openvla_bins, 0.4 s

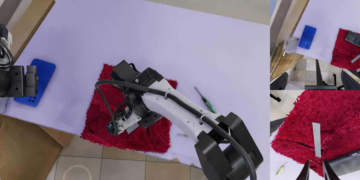R 23 81 916, 0 37 93, -56 -77 30, 22. L -279 -26 704, 0 -11 99, 100 -1 0, 92. Camera 946, 0 -36 -93

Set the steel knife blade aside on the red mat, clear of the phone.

127 130 134 128 127 123 58 128 128 128 128 128 128 255
